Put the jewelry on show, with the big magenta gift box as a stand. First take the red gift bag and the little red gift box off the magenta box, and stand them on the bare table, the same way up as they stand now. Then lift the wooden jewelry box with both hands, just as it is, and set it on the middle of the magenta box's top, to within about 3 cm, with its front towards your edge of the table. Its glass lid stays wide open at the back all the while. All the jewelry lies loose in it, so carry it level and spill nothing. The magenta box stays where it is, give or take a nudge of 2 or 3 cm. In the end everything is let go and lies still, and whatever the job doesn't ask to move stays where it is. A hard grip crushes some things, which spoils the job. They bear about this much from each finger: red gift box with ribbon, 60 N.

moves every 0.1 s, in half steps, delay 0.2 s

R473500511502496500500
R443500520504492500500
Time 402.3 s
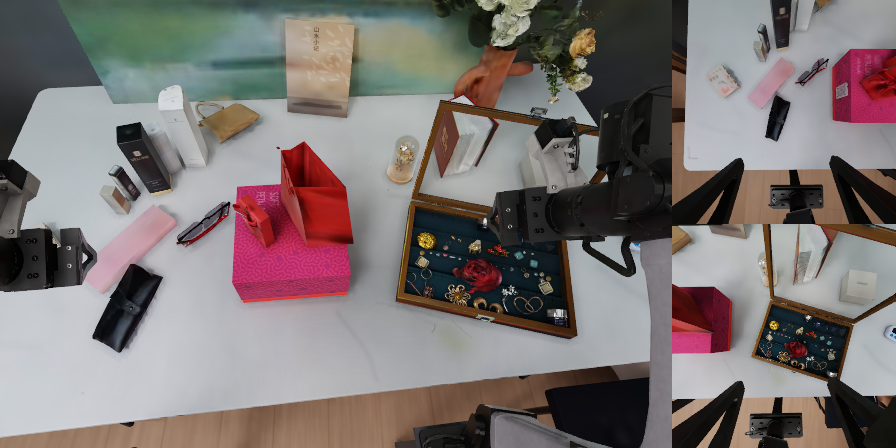C559 R573611325494585552599500512092 L412612307496589545599499511092

R401500539506486503500
R377500555508488503500
R364498565512490503500
R361490573516492504500
R363476577521494506500
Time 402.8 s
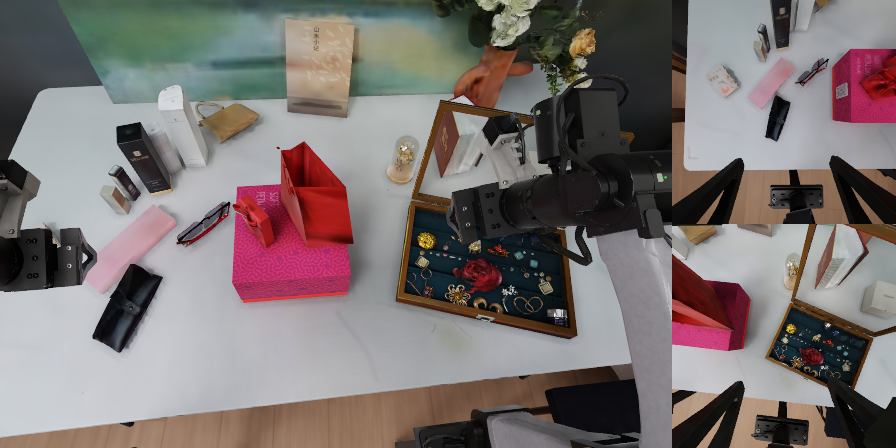C559 R556613329487586549597500525092 L412612307496589545599499511092

R362468579525496509500
R358468579523494509500
R357470577523492509500
R352472578521490508500
R353476574521490508500
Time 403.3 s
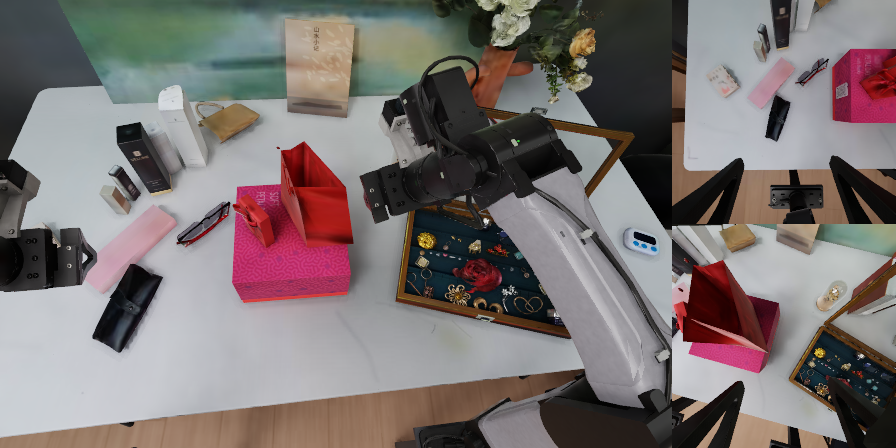C559 R523615342478583552592500540092 L412612307496589545599499511092

R361480569519490508500
R370486562517490508500
R406496548513494508500
R434506535511498505500
R468502519508502505500
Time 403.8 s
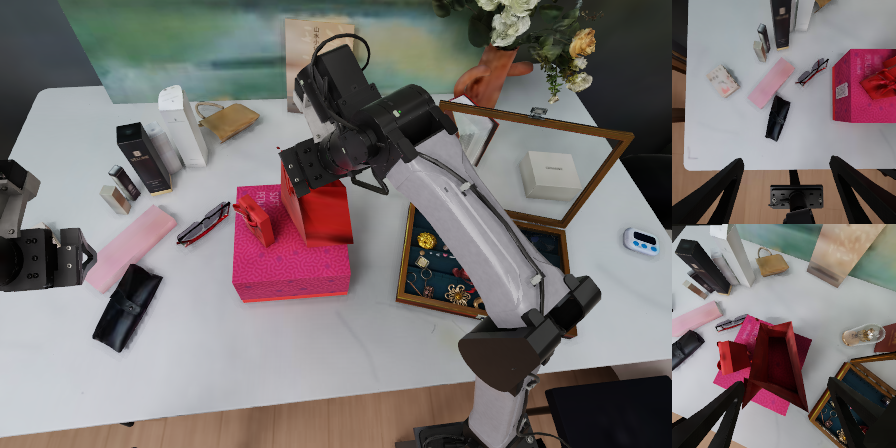C559 R498615353471579554587499549092 L412612307496589545599499511092

R480490516509504505500
R484488514509504505500
R487490513508504505500
R487490511508504505500
R489492509506502505500
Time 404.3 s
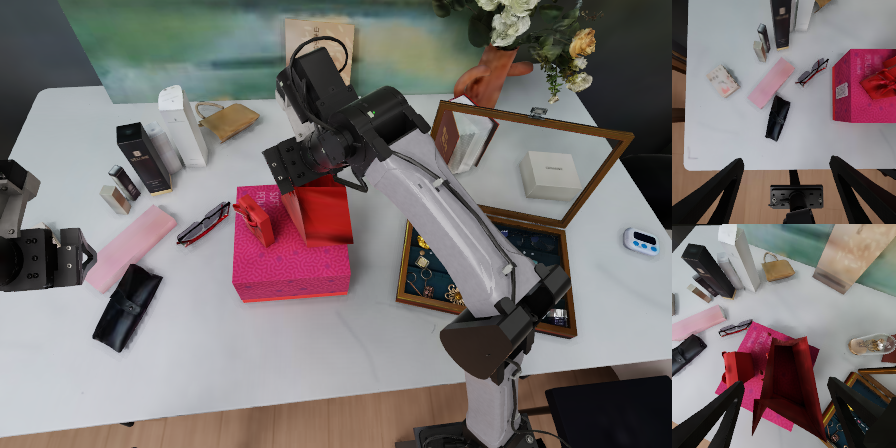C559 R493617355469578555586498550092 L412612307496589545599499511092

R491494507
R493498505
R498500504
hold
hold
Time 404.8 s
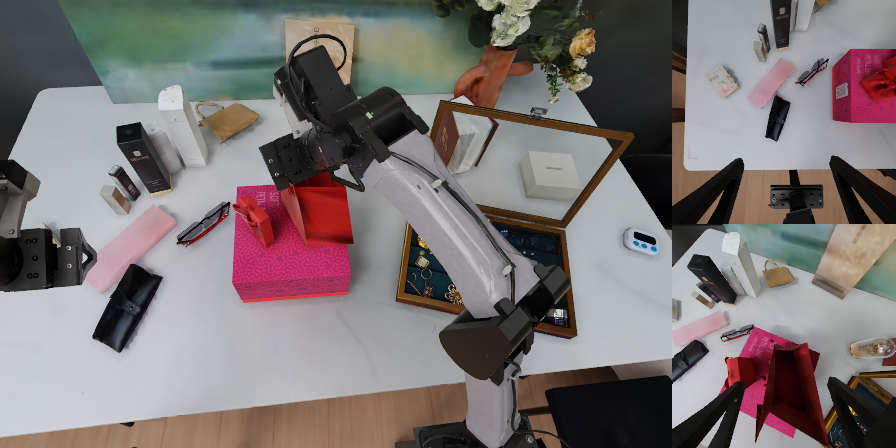C559 R492616357468575558587499549092 L412612307496589545599499512092

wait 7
R499514506500502498500
R500524514
R498536518
R496534522
R496526522504502502500
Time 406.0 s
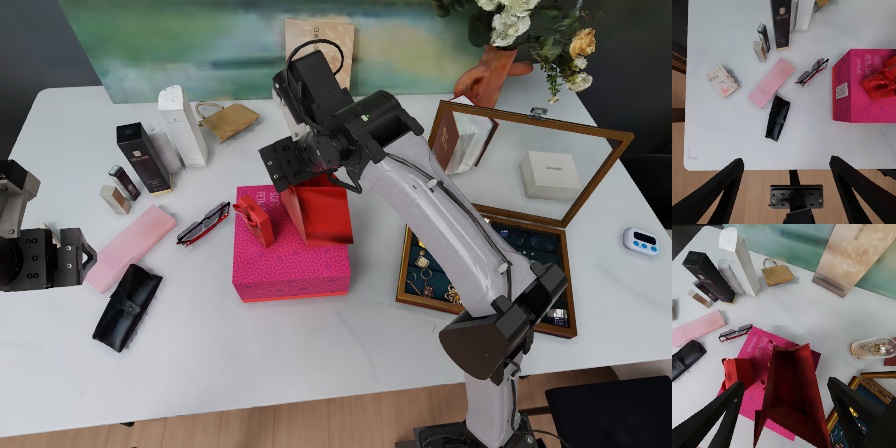C559 R491620357470577557587498549092 L412612307496589545599499512092

R496510522508502505500
R498504520508502505500
R500500516506502505500
R500496516506502505500
R500498514506502505500
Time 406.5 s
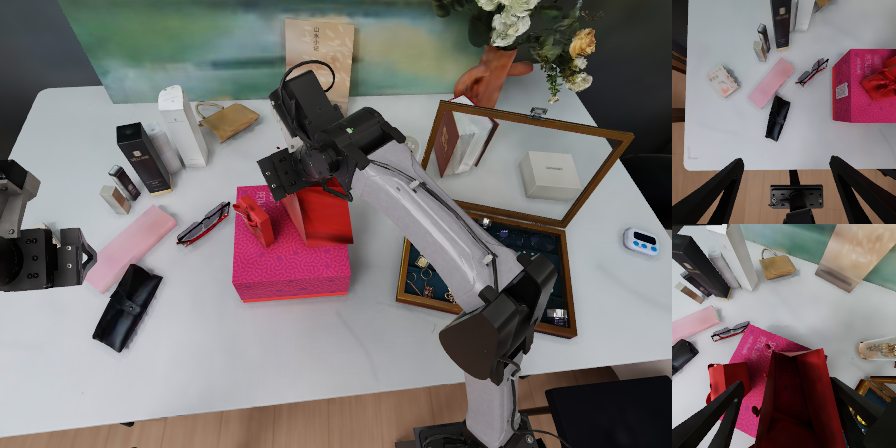C559 R490627359470577556587498549092 L412612307496589545599499512092

R501504512
R503504510
R505494509
R505488509
R505488507
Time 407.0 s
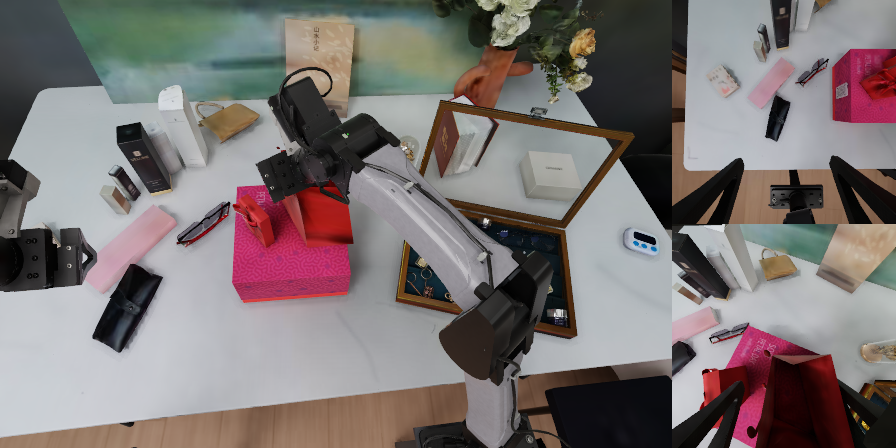C559 R489629360469576557587498549092 L412612307496589545599499512092

R508488505
R508488505
R508490505
R508490503
R506490503
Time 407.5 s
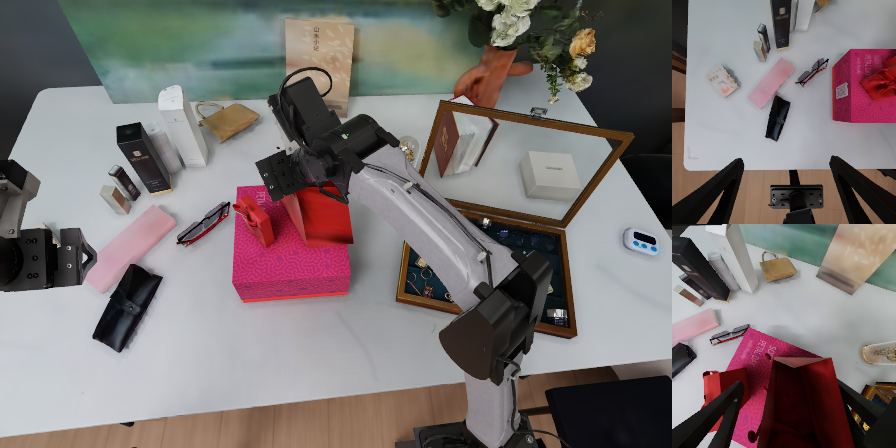C559 R488629361469576557587499549092 L412612307496589545599499512092

R506490501
R502490498
R502490498
R502490498
R500490498
R500490498
R500490498
R500490498
R502490498
R500490498
R500492498
R500494498
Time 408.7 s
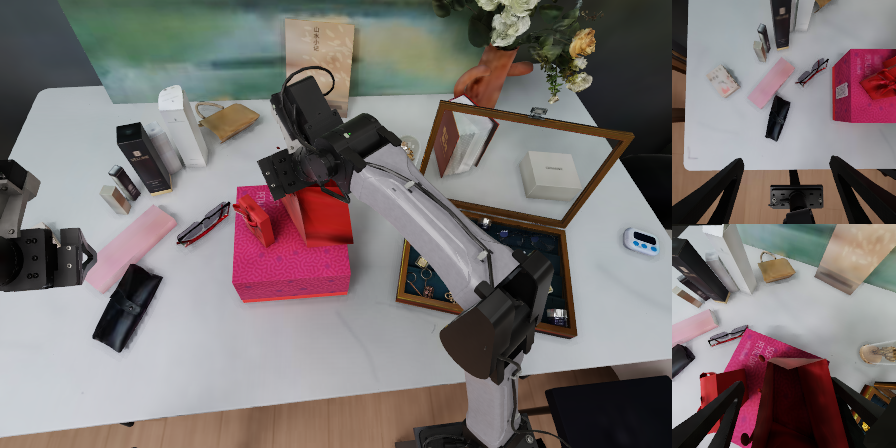C559 R489629361469575558588499548092 L412612307496589545599499512092

hold
hold
hold
R500500500500500500495
R500500500500500500495
R500500500500500500492
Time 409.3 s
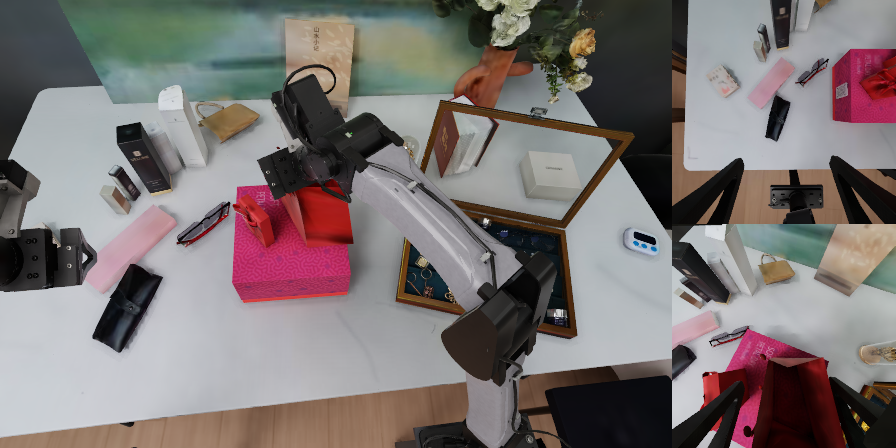C559 R489628361469575558588499548090 L412612307496589545599499512092

R500500500500500500492
R500500500500500500492
R500500500500500500492
R500500500500500500492
R500500500500500500492
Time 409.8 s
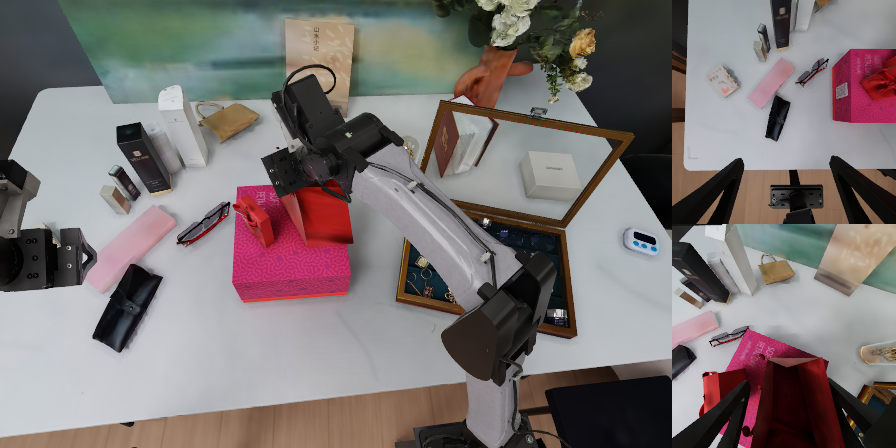C559 R489628361469575558588499548076 L412612307496589545599499512092

R500500500500500500492
R500500500500500500492
R500500500500500500492
R500500500500500500492
R500500500500500500495
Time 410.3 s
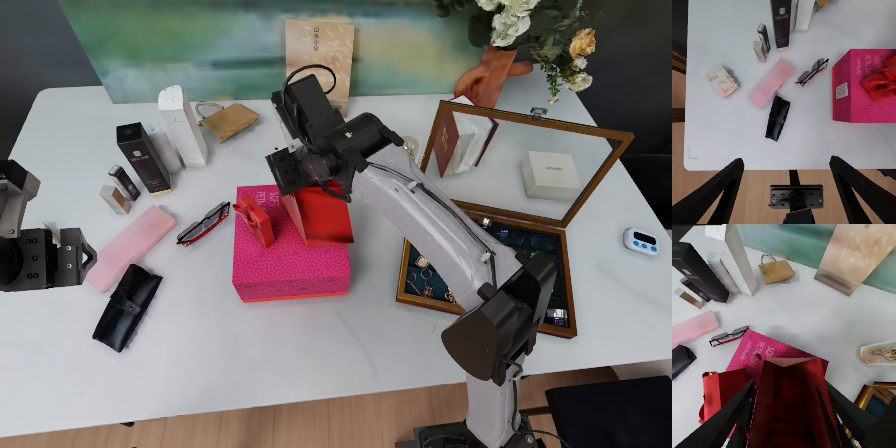C559 R489628361469575558588499548066 L412612307496589545599499512092

R500500500500500500495
R500488500500500500506
R500476500
R500462500
R500460500
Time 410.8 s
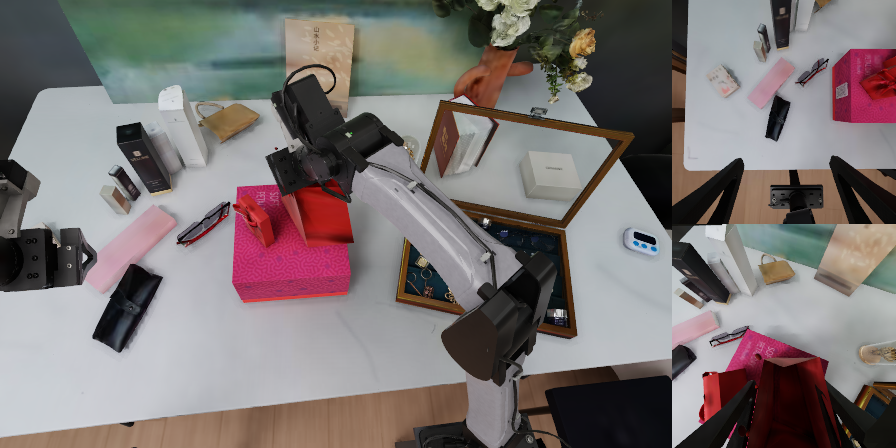C559 R489627361469575559588499548065 L412612307496589545599499512092

R500492498493500493500
R500532498487500489500
R500568498482500484500
R498576502482500484500
R496566504485500486500
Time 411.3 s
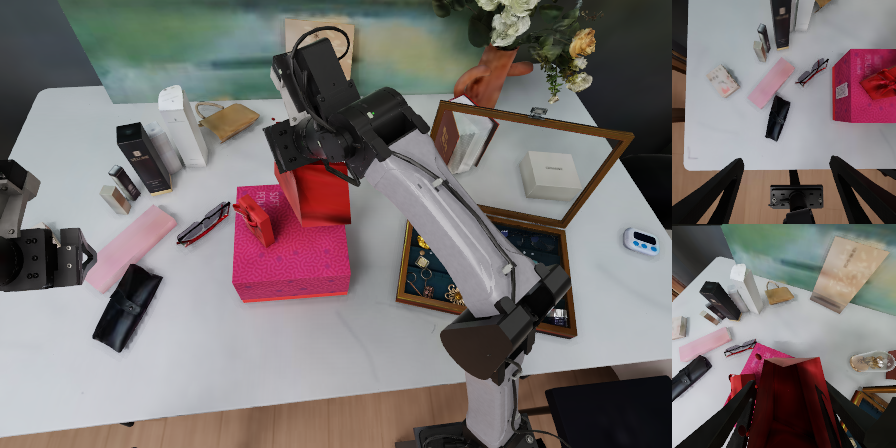C559 R489612361464568564588501548065 L412612307496589545599499512092

R496560504487500489500
R496552504489500491500
R498534502493500493500
R500516498
R500504498
